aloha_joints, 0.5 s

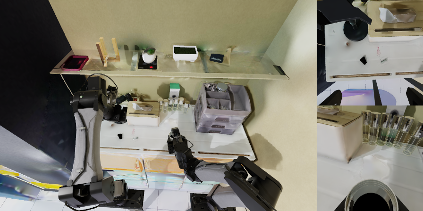R joints 46 80 17 42 31 4, 297 -29 61, 92 22 -32, 27 -96 11, 50. L joints 12 78 99 -85 7 11, 278 259 253, 44 -3 -90, -2 -100 2, 92. Camera -96 41 774, 66 3 -75, 5 -100 1
[0.201, 1.360, 1.730, -1.487, 0.125, 0.189, 1.00, 0.809, 1.399, 0.304, 0.740, 0.542, 0.070, 0.55]

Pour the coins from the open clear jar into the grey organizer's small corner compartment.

[0.201, 1.360, 1.730, -1.487, 0.125, 0.189, 1.00, 0.824, 1.547, 0.234, 1.081, 0.472, 0.085, 0.42]
